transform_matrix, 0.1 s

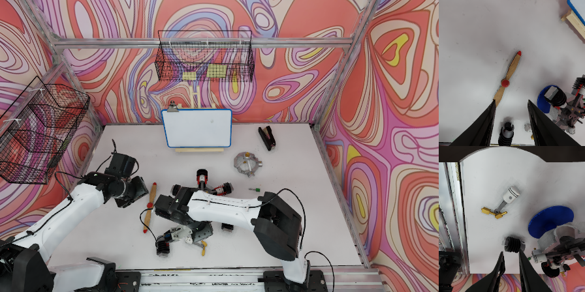R 158 -7 97, 15 -19 -97, 93 35 7, 21. L 271 233 125, 36 -10 -93, 45 -85 27, 48. Camera -124 -58 881, 64 0 -77, -1 -100 0
right matrix: -0.330 0.933 0.146 0.158 0.917 0.353 -0.187 -0.007 -0.226 0.072 -0.972 0.097; gripper: 0.021
left matrix: 0.817 0.450 0.361 0.271 0.513 -0.853 -0.098 0.233 0.263 0.265 -0.927 0.125; gripper: 0.048

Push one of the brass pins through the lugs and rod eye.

right matrix: -0.559 0.803 0.208 0.142 0.791 0.591 -0.156 -0.003 -0.248 0.078 -0.966 0.092; gripper: 0.022
left matrix: 0.817 0.450 0.361 0.271 0.513 -0.853 -0.099 0.233 0.264 0.266 -0.927 0.125
